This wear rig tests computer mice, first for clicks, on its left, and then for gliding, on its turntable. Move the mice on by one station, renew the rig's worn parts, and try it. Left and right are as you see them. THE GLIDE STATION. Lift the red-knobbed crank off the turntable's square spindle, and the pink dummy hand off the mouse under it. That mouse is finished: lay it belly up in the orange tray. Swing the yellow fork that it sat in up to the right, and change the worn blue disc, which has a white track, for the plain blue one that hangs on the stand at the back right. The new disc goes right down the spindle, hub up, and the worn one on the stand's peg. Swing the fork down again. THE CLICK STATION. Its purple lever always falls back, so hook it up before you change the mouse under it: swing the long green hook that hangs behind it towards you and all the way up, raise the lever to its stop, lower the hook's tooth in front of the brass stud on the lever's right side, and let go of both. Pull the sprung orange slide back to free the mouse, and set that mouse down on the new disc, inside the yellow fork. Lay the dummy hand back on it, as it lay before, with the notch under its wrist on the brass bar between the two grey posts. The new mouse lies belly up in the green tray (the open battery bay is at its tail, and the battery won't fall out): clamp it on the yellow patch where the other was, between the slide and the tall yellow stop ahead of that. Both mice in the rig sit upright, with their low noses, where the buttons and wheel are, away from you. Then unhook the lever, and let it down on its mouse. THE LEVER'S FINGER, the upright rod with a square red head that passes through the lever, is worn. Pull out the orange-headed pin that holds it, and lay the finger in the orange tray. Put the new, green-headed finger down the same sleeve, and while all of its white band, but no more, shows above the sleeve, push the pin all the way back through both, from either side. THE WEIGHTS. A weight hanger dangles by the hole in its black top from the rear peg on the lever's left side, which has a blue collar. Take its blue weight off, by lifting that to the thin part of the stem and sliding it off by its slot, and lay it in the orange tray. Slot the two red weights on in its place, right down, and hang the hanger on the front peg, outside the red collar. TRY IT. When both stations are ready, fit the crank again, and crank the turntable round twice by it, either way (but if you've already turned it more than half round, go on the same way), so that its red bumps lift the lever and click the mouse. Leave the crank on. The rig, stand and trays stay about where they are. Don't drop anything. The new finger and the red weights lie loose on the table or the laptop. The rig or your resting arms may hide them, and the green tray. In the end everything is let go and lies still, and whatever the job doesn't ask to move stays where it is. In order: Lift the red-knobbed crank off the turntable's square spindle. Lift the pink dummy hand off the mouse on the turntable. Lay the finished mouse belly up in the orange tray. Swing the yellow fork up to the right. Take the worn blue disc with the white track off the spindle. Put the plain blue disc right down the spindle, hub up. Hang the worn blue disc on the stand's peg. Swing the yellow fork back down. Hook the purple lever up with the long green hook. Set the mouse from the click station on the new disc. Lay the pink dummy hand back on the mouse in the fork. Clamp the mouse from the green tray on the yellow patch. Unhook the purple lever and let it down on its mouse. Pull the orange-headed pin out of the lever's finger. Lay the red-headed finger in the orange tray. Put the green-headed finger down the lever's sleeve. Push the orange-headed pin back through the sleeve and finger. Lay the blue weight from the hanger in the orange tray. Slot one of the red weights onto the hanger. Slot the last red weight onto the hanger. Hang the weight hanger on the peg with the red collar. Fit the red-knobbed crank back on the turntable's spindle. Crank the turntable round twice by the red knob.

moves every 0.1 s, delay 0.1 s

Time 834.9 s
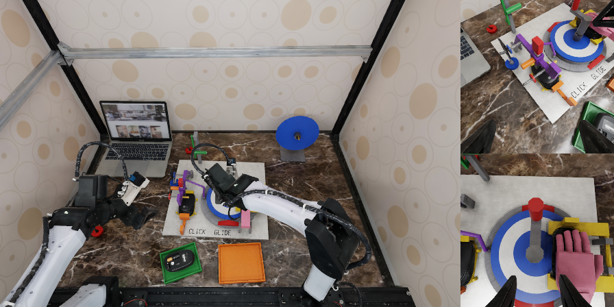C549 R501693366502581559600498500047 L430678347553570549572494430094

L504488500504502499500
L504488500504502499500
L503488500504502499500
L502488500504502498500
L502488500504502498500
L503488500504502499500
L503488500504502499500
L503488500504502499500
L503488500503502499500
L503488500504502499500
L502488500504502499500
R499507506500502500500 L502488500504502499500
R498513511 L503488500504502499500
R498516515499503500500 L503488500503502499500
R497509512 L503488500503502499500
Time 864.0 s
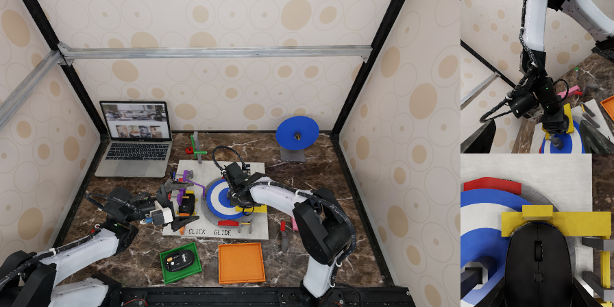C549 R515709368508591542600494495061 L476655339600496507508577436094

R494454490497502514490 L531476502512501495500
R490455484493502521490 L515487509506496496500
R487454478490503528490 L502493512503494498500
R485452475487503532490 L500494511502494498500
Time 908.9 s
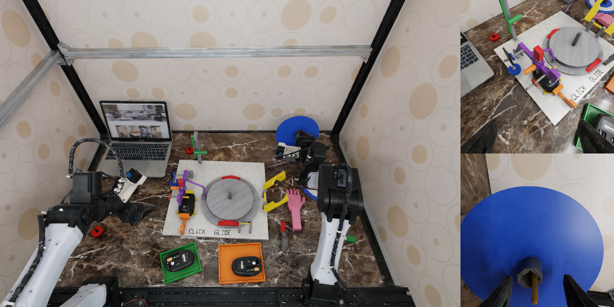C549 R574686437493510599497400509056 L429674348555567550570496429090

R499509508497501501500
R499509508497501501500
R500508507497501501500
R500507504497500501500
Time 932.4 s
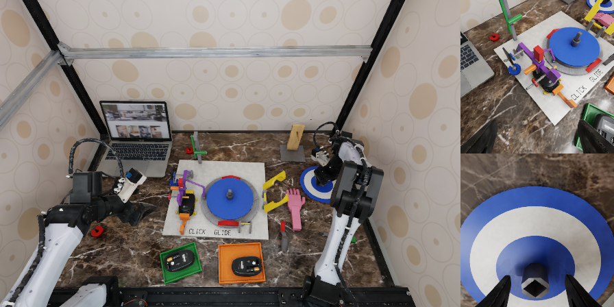C549 R599720394497599512591497542060 L429674348555567550570496429090

R497506499
R497505499
R497505499
R497505499
R497505499
R497505499
R497505499
R497504499
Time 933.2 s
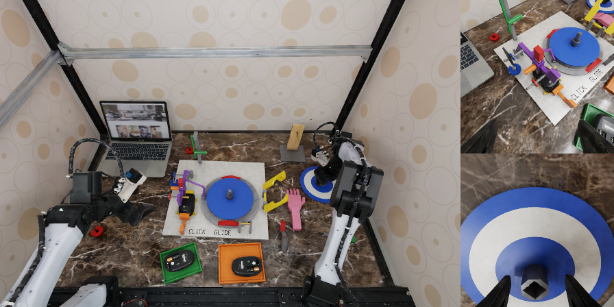C549 R599720394497599512591497542060 L429674348555567550570496429090

R498503499
R498501499
hold
hold
R499500500499500500460
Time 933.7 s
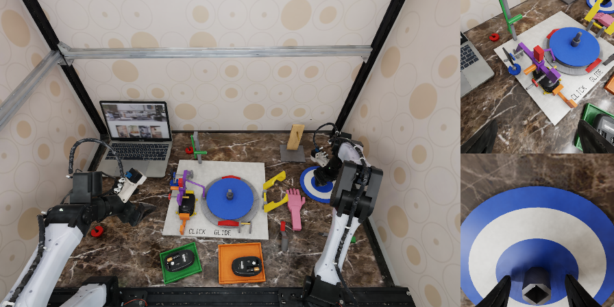C549 R599721394496599512591499542060 L429674348555567550570496429090

R499500500499500500460
R499500500500500500460
R500499501500501499474
R500499501500501499474
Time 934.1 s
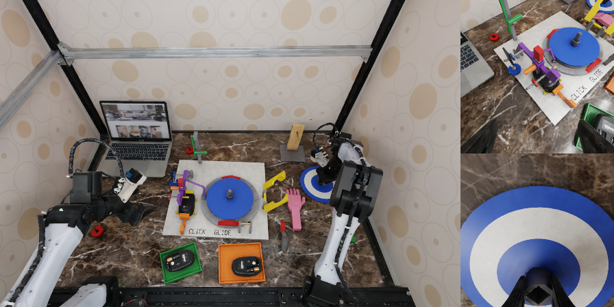C549 R599721394496599511591499542027 L429674348555567550570496429090

R500499500500501499474
R500484500
R500468500
R498458502502503501490
R498451505505506503490
R494458506509513509490
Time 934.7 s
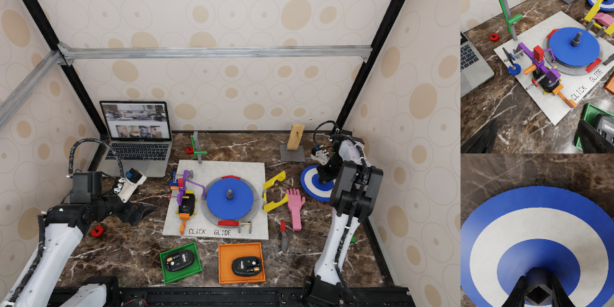C549 R598717394495599510591500542027 L429674348555567550570496429090

R489462505513519514490
R487462508517524518490
R487462511520528521490
R489462517522529521490
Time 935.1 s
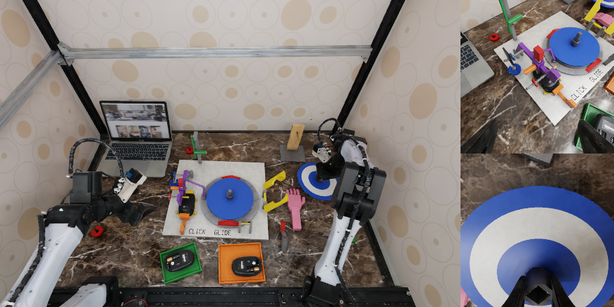C549 R592714392484597516595511529027 L429674348555567550570496429090

R490462522523530521490
R490461524524529520490
R491460525524528520490
R492458526525527519490
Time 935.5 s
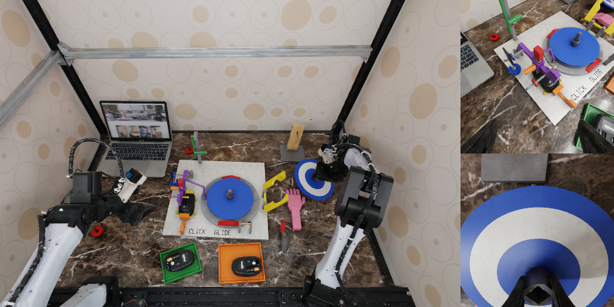C549 R586712393472590533596528504027 L429674348555567550570496429090

R495457527525527518490
R496456528525526518490
R496455528525526518490
R495455528525525518490
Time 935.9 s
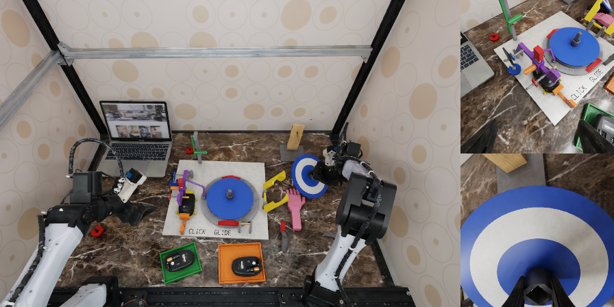C549 R582709396469580552588545484027 L429674348555567550570496429090

R495456526525525518490
R494456525525525519490
R491456525525525519490
R490456524525525520490
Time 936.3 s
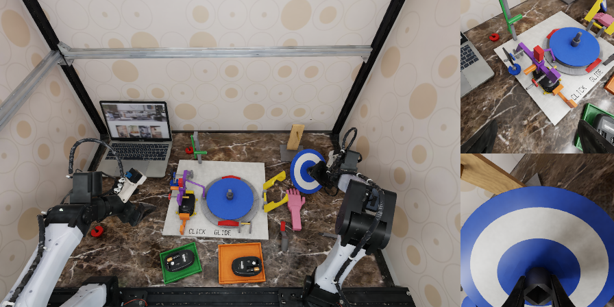C549 R579706399473566570574561471027 L429674348555567550570496429090

R492455524525526520490
R496454522525528520490
R498453521525530521490
R499452520526532522490
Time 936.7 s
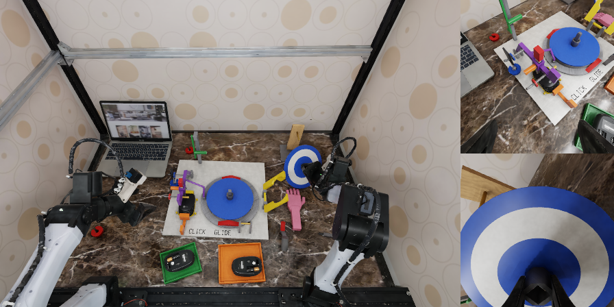C549 R573703403479552583553577466027 L429674348555567550570496429090

R499450520527534523490
R501449519528534523490
R505448519529535522490
R511449519529533520490
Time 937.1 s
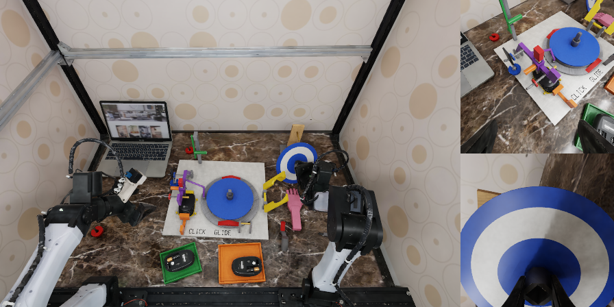C549 R566700406492539592527589464027 L429674348555567550570496429090

R513450517528532518490
R516453523525526514490
R517456528522520510490
R519458537519515506490
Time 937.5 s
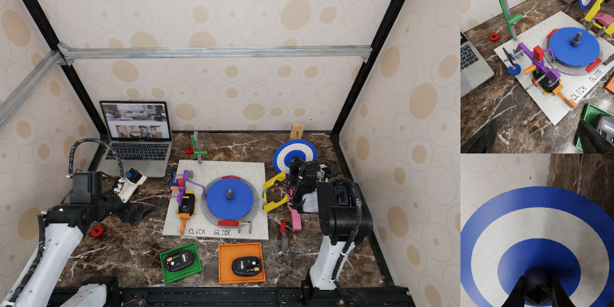C549 R564698411509530595507595470027 L429674348555567550570496429090

R518457542518511504490
R514458532517508502490
R511462519514507501490
R511465509513506501490
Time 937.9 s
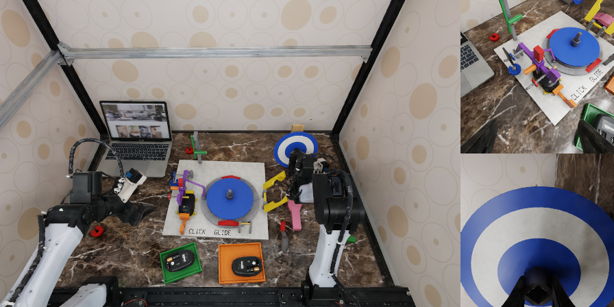C549 R567697421514525596502597474027 L429674348555567550570496429090

R511465507512506501490
R510465507512506501490
R510465507512506501490
R510465507512505500490
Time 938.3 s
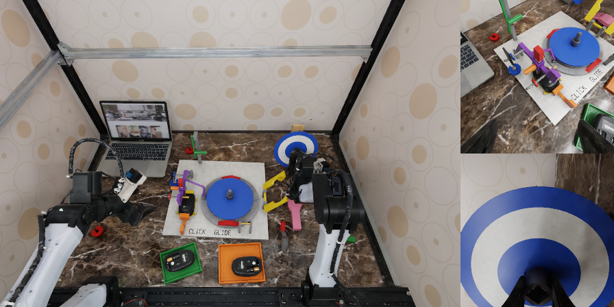C549 R567697421514525596502597474027 L429674348555567550570496429090

R510465507512505500490
R509465507512505500490
R509465507512505500490
R509465507512505500490
R509465507512505500490
R509465507512505500490
R508466507512505500490
R507469506511504500490
R505477503508502501490
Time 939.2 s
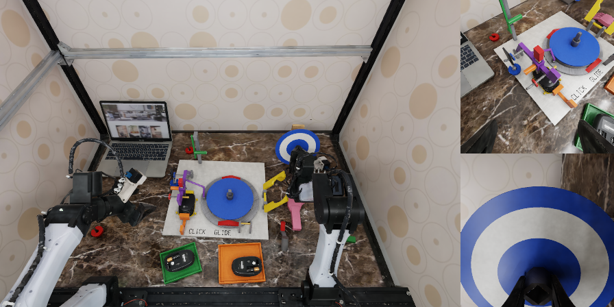C549 R568693422517521596501598478027 L429674348555567550570496429090

R503483501506501501490
R502485501505501501490
R501485501505500500490
R502486501505501500490
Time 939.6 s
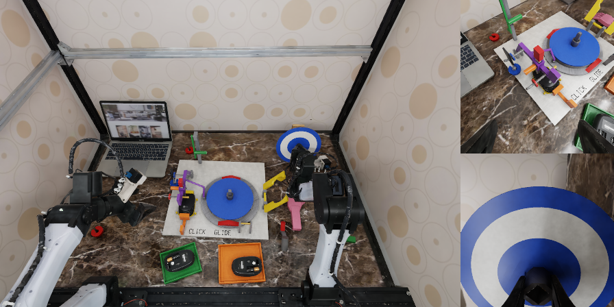C549 R569691423518519596501598480027 L429674348555567550570496429090

R502486501505501500490
R501486501505500500490
R502487501504500500490
R502487501504500500490
R501487501504500500490
R500487504505500500490
R501488507505501500490
R501488508505501500490
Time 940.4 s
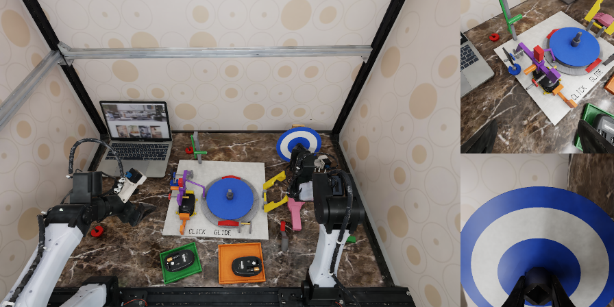C549 R569691423519518597501598481027 L429674348555567550570496429090

R503491509505502500490
R503496509504502500490
R503500508503502500490
R502499506503501500490
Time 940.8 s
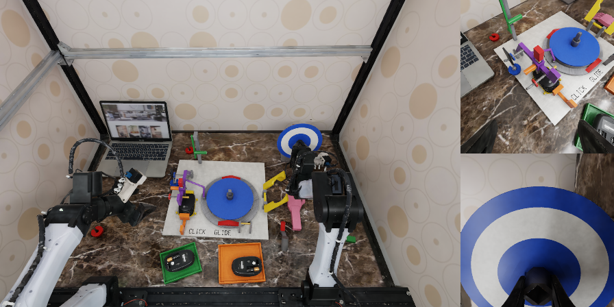C549 R570689426520515597501599484027 L429674348555567550570496429090

R501497503503501500490
R501495502503501500490
R501495502
R500495502
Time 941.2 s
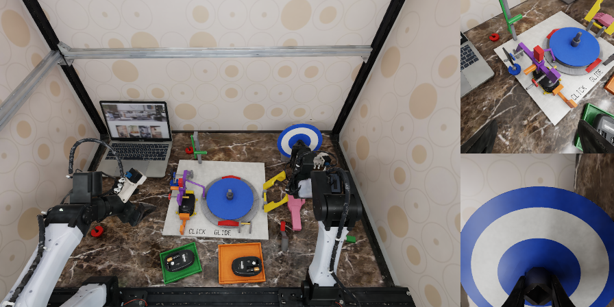C549 R570689426521515597501599485027 L429674348555567550570496429090

R500495502
R499496502
R499496502
R499496502
R499496502
R499496502
R499497502
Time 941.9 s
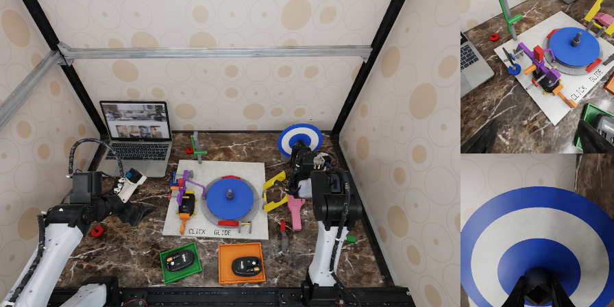C549 R570689426522514597501599485027 L429674348555567550570496429090

R499498501
hold
hold
hold
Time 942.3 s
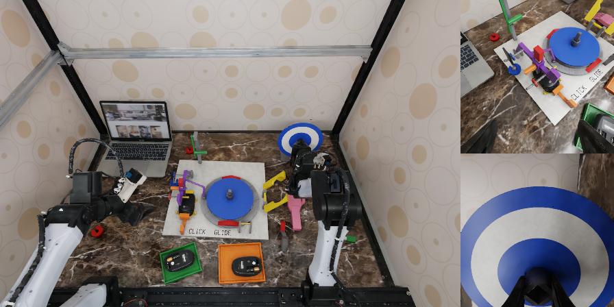C549 R570688427522513597501599487027 L429674348555567550570496429090

hold
R499501502
R499501505
R500501507
R500501507
R500502506
R500504506
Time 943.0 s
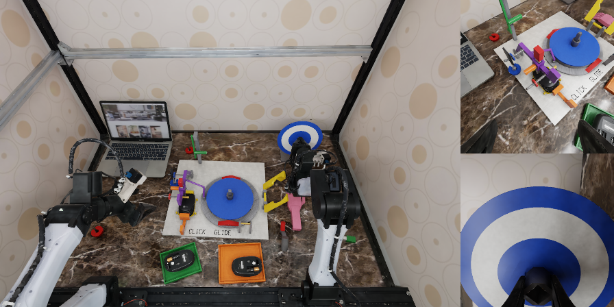C549 R570687429521511597501599488027 L429674348555567550570496429090

R501504504
R501504502
R501504500
R501504500
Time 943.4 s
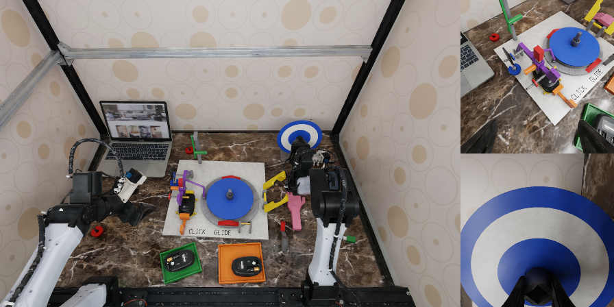C549 R570687430521511597501599489027 L429674348555567550570496429090

R501504500
R501504500
R501503500
R501503500
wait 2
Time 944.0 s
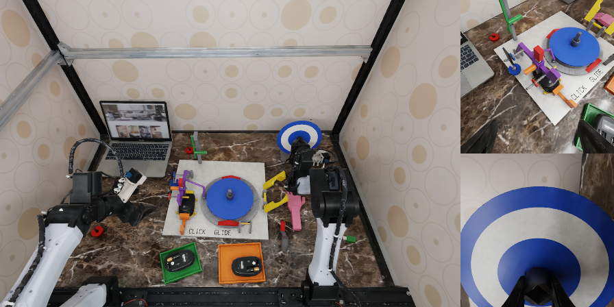C549 R570688430521512597501599487027 L429674348555567550570496429090

hold
R501501505
R500501510
R500502514
R500504514
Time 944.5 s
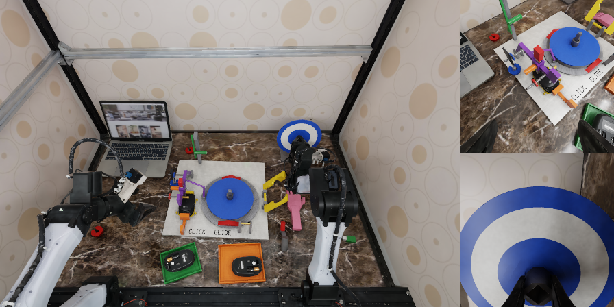C549 R570688433521512597501599488027 L429674348555567550570496429090

R500505513
R501506513
R501506511
R501507509
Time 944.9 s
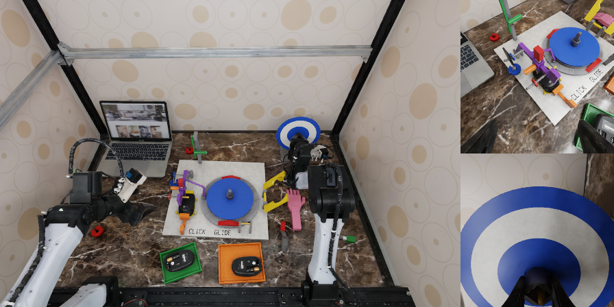C549 R570688437521512597501599488027 L429674348555567550570496429090

R500506504
R500505501
R500502500499499500529
R500501500500499500529
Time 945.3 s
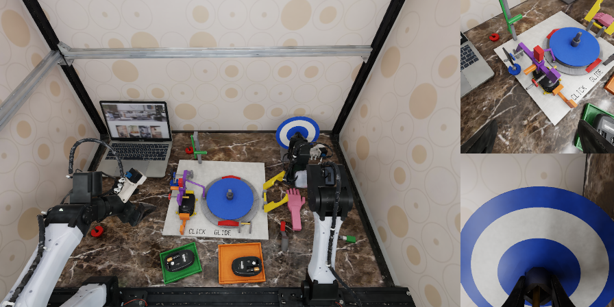C549 R570690439521512597501599487028 L429674348555567550570496429090

R500501500500499500525
R499503499
R499506499
R499507498
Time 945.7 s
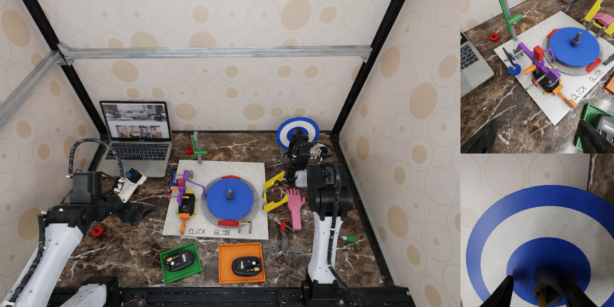C549 R570688439521511597501599489054 L429674348555567550570496429090

R496506487
R494505475
R493505465497499500500
R492497460
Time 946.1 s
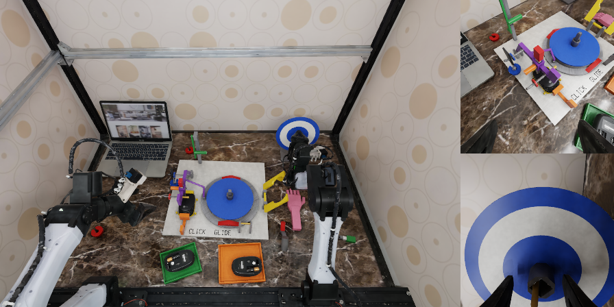C549 R570691436521513597501599487054 L429674348555567550570496429090

R491482464502496497488
R491476467504494494488
R492469473505488488493
R492465477505482481500
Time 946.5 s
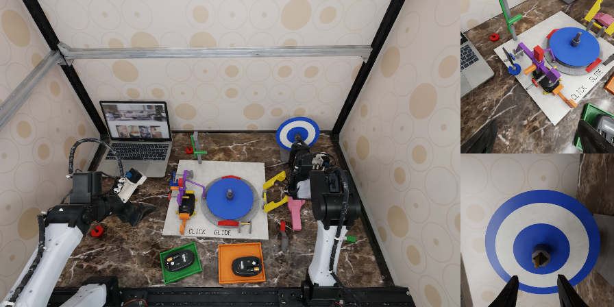C549 R568687425519511597503599488043 L429674348555567550570496429090

R491460479506476474500
R492458477507473470500
R487465475508470465500
R481473474508467462500
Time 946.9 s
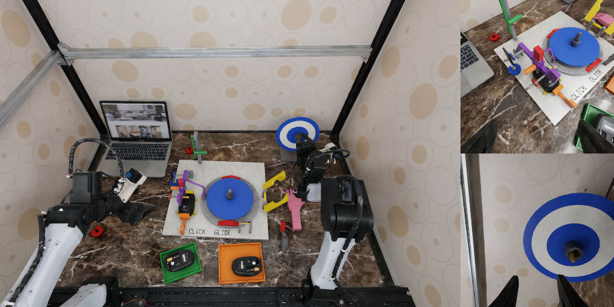C549 R569671420499499600528596501043 L429674348555567550570496429090

R478485473507466460500
R477493472507466459500
R477498471507466459500
R477499470508466459500
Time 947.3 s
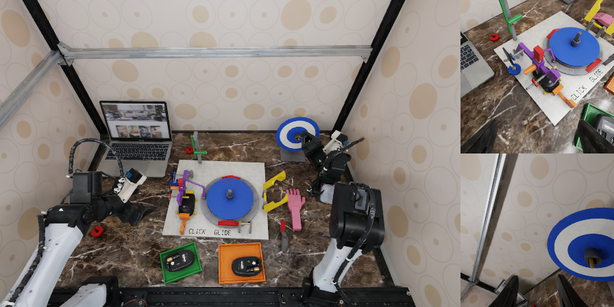C549 R568666415474495596554582519043 L429674348555567550570496429090

R478499471509465459500
R480498470510465459500
R481502469510466459500
R482507467509466460500
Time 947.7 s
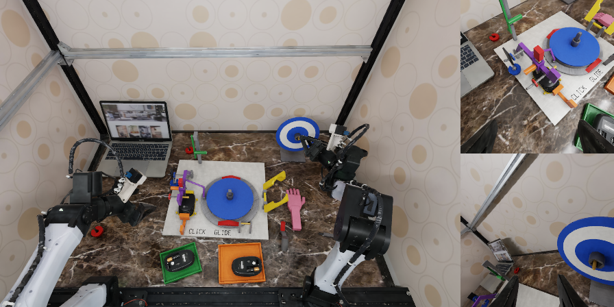C549 R565664409447502585572553545043 L429674348555567550570496429090

R482512465508466461500
R483516463507467463500
R484521460505467465500
R484525456503466465500
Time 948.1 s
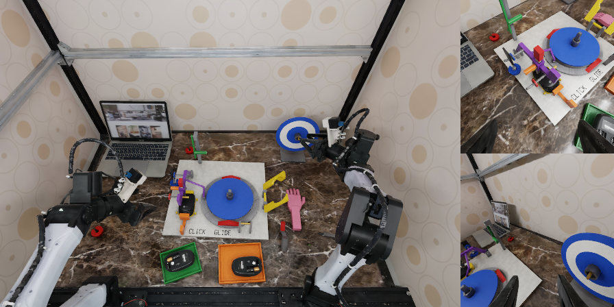C549 R564661405430517570572514568043 L429674348555567550570496429090

R485530455502465465500
R486536452500464464500
R486540449498464464500
R486541447497464465500
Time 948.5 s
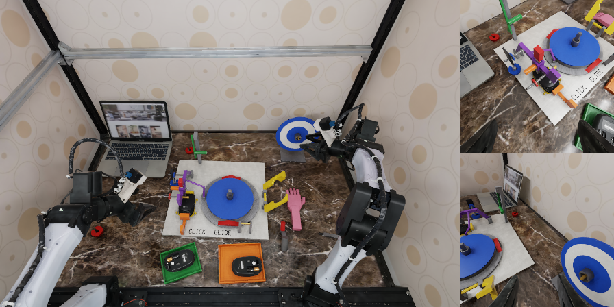C549 R564663402425535556555485582043 L429674348555567550570496429090

R487550448491467473500
R486559452484471482500
R483570460476478495500
R481574467472483504500
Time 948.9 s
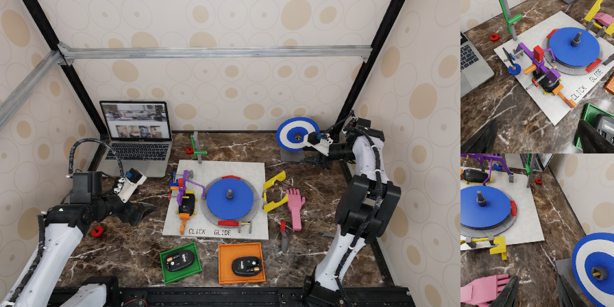C549 R563675394427558536524473593043 L429674348555567550570496429090

R473560473475485508500
R465543477480485509500
R462525479486488508500
R463515482489492507500
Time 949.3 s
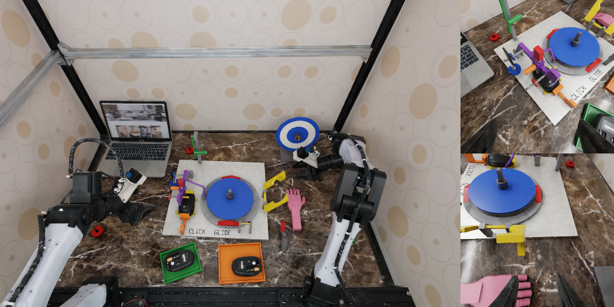C549 R557696390422562514510489599043 L429674348555567550570496429090

R468513483490496507500
R470517483490499507500
R477512483490501507500
R482505485490501506500
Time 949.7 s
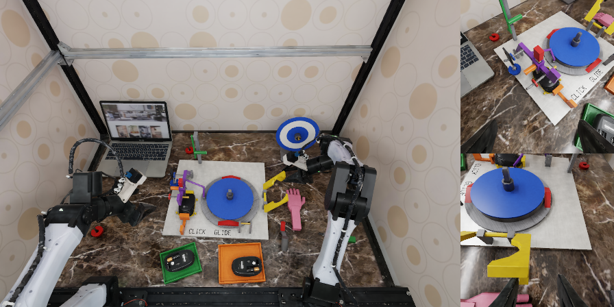C549 R549701389422562509503490599043 L429674348555567550570496429090

R489497487492502506500
R492495486491502507500
R491494484491501507500
R491494483490501507500
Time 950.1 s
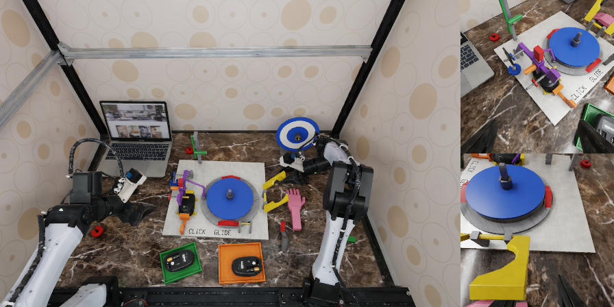C549 R548703390422562509503490599043 L429674348555567550570496429090

R491494483490501507500
R491494483490501507500
R491494483490501507500
R491494483490501507500
R492494483491501506500
R493496485492501505500
R495496488494501504500
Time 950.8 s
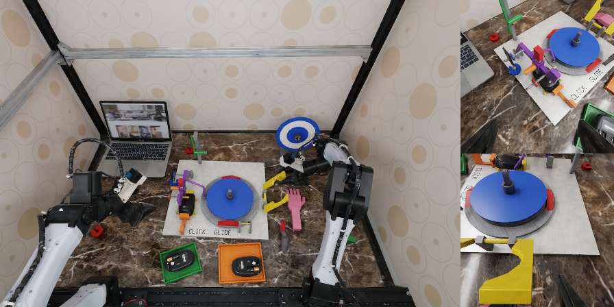C549 R547702388420560507504494600043 L429674348555567550570496429090

R496495492496500503500
R497495492496500502500
R497495493497500502500
R497495493497500501500
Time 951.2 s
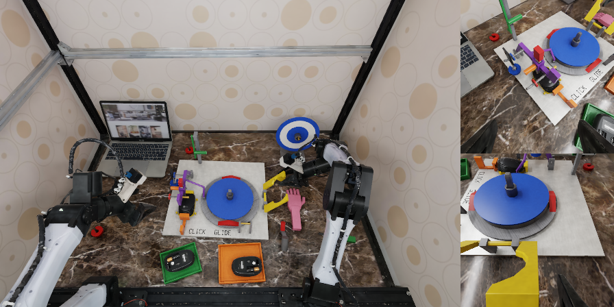C549 R546702387419559506505496600043 L429674348555567550570496429090

R497495494497500501500
R498496494497500501500
R497495494497500501500
R498495494
R498495494
R498495494
R498495494
R497495494
R498496495
R498496496
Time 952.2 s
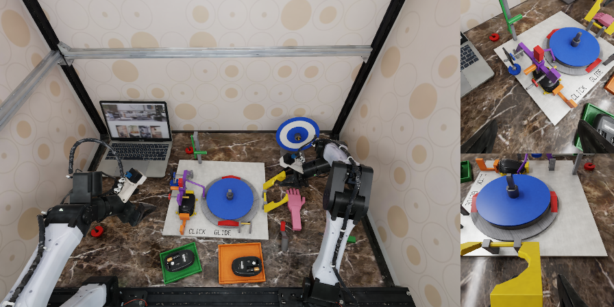C549 R546702386419558505505498600043 L429674348555567550570496429090

R498496497
R498496497
R498496497
R498496498
R499497498
R499498498
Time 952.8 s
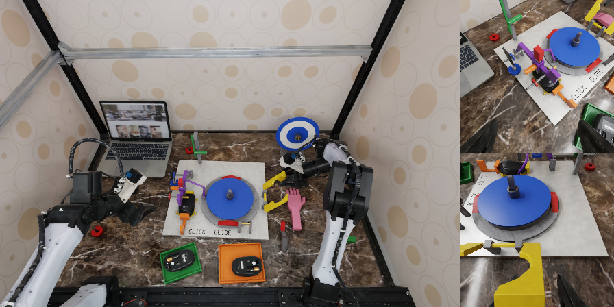C549 R546702386419558505505498600043 L429674348555567550570496429090

R499498498
R499498498500500501495
R499498498500500501495
R499498498500500501495
R499498498500500500495
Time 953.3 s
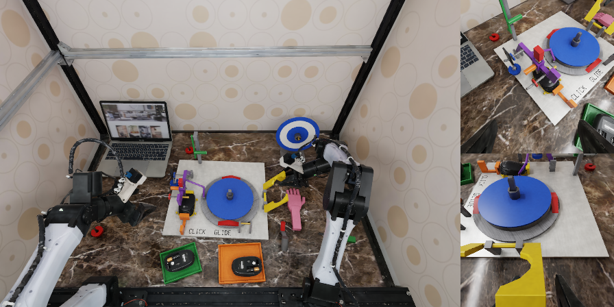C549 R546702386419558505505499600038 L429674348555567550570496429090

R499498499500500500495
R499498499500500500495
R500499499500500500495
R499500499500500500495
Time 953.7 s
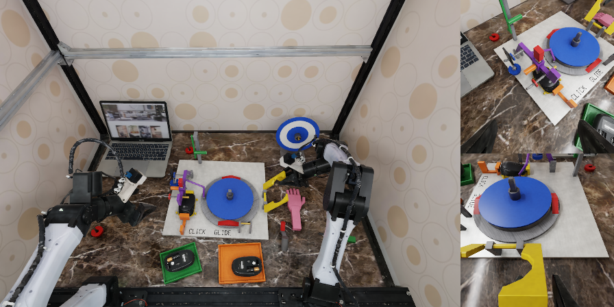C549 R546701386419558505505498600031 L429674348555567550570496429090

R499500499500500500495
R500500500500500500495
R500499500500500500495
R500499500500500500495
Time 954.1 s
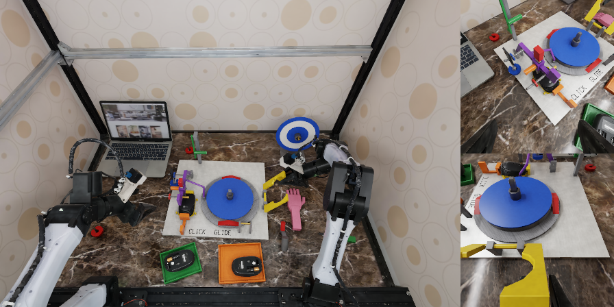C549 R546701386419558505505499600024 L429674348555567550570496429090

R500499500500500500495
R500499501500500500495
R500499500500500500495
R500499501501500500495
